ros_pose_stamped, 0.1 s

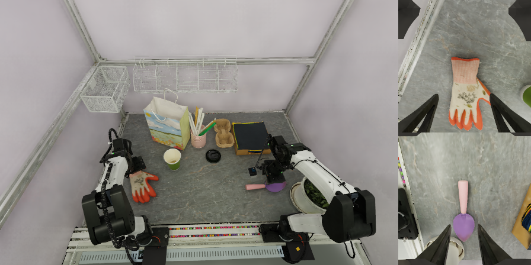R 211 -250 104, 1 13 -99, 100 5 1, 48. L 280 401 85, 28 15 -95, 48 -88 0, 92. Camera -119 76 875, 63 -2 -78, -3 -100 0
right_pose: {position: {x: 0.2109, y: -0.2502, z: 0.1041}, orientation: {x: -0.686, y: -0.725, z: -0.051, w: 0.044}}
right_gripper: {position: 0.0476}
left_pose: {position: {x: 0.2799, y: 0.4008, z: 0.0849}, orientation: {x: -0.956, y: -0.243, z: -0.158, w: 0.040}}
left_gripper: {position: 0.0916}

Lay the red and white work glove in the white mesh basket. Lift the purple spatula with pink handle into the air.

right_pose: {position: {x: 0.2072, y: -0.2499, z: 0.1040}, orientation: {x: -0.687, y: -0.724, z: -0.046, w: 0.051}}
right_gripper: {position: 0.0481}
left_pose: {position: {x: 0.2800, y: 0.4006, z: 0.0849}, orientation: {x: -0.956, y: -0.242, z: -0.158, w: 0.040}}
